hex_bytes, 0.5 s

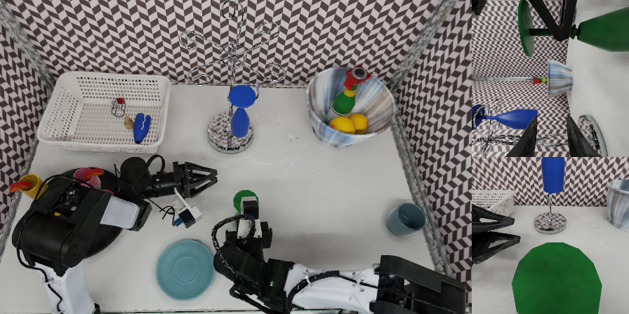R 47 735 269, -6 29 96, 100 0 6, 7. L -36 725 350, 98 1 20, -1 100 -1, 35. Camera 851, 3 87 49, 100 -3 0

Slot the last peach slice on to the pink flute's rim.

6BD8418147E374B719FFF8008008008008008009F1
